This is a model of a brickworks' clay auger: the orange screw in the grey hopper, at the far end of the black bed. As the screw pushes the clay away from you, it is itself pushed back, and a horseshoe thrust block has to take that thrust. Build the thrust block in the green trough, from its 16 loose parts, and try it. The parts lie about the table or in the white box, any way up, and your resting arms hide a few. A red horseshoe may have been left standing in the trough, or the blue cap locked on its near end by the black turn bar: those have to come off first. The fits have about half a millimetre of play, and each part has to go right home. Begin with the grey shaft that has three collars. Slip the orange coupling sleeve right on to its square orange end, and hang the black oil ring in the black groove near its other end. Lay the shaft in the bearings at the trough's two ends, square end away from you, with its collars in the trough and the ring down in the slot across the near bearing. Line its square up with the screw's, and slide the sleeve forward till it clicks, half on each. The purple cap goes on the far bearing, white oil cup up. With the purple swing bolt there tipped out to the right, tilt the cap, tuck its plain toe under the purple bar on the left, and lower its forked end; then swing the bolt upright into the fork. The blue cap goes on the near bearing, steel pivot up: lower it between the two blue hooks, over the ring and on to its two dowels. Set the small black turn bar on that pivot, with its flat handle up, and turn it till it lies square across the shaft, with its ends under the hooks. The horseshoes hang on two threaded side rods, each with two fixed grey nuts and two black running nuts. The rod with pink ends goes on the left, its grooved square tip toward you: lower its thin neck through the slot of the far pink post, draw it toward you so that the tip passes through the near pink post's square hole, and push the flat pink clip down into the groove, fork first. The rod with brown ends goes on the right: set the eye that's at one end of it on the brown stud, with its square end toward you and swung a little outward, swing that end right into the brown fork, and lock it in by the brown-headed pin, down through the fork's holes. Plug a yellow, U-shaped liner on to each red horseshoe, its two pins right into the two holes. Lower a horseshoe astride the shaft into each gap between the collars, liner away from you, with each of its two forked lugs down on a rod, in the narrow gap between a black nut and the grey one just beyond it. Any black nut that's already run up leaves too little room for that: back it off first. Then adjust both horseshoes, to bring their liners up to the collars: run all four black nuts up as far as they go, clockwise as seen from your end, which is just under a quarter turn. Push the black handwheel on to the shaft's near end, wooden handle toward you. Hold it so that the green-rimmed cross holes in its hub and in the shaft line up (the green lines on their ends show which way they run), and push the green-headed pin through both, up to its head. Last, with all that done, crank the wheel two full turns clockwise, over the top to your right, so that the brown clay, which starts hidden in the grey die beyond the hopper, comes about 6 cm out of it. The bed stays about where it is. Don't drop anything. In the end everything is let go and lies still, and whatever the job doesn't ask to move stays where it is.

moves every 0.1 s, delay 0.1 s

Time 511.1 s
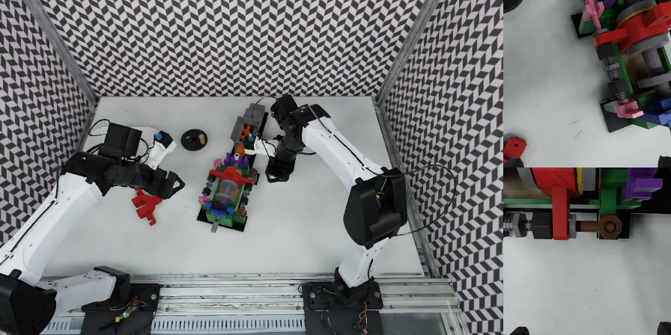C559 R519687363476597504521501598075 L442676348540585533582483445081

R547491493502493492500 L480511491493512511500
R547492492502493492500 L479511492493512512500
R547492493502493492500 L478511492492511512500
R547493492502494492500 L477511492492511512500
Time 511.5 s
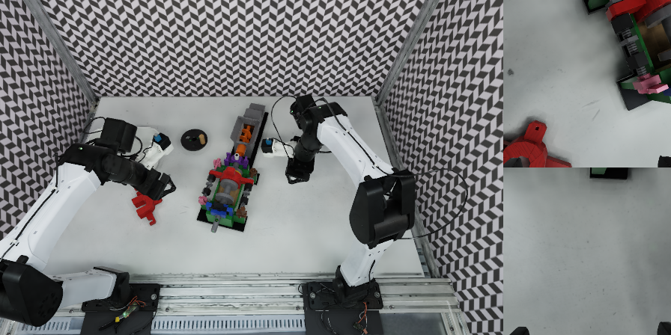C559 R534689362485599501518501598075 L436679348534591525578488438081

R547493493502494492500 L477511491492511512500
R547493492502494492500 L477511490492511512500
R547493493502493491500 L477511490492511511500
R546493493502493491500 L477511491492511511500
